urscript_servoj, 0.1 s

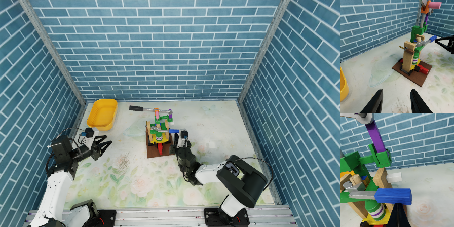R joints 46 91 27 57 34 15, 345 -84 165, 97 20 -11, 18 -96 -20, 0. L joints 18 55 34 -11 59 26, 288 246 225, 68 -68 -27, -70 -71 1, 40. Camera -126 -45 914, 64 -1 -77, -2 -100 0
servoj([0.8095, 1.5905, 0.4732, 1.0001, 0.5957, 0.2703]) # right
rq_move(255) # right
servoj([0.3084, 0.9532, 0.5988, -0.1862, 1.0224, 0.4618]) # left
rq_move(144) # left

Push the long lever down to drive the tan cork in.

servoj([0.7740, 1.6024, 0.4897, 1.0144, 0.5415, 0.2598]) # right
rq_move(254) # right
rq_move(141) # left
